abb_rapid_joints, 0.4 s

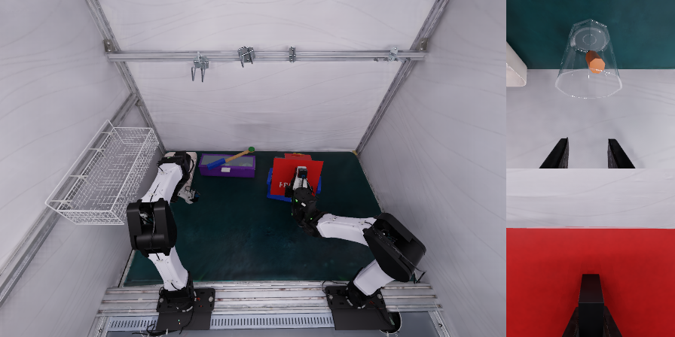R joints 40 92 42 44 45 3, 404 -125 220, 99 -10 -7, -10 -99 -2, 15. L joints 3 105 89 -72 -37 95, 343 428 167, 1 60 -80, -100 1 0, 29. Camera -133 64 887, 66 -1 -75, -2 -100 0
T_ROB_R: MoveAbsJ [40.1,91.9,42.2,43.9,45.3,3.4], vmax, fine, tool0;
T_ROB_R: g_MoveTo 15.0;
T_ROB_L: MoveAbsJ [3.2,104.6,89.4,-71.9,-37.0,94.8], vmax, fine, tool0;
T_ROB_L: g_MoveTo 29.4;

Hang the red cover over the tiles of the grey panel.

T_ROB_R: MoveAbsJ [38.5,98.2,48.3,41.9,49.4,4.4], vmax, fine, tool0;
T_ROB_R: g_MoveTo 0.0;
T_ROB_L: g_MoveTo 28.8;
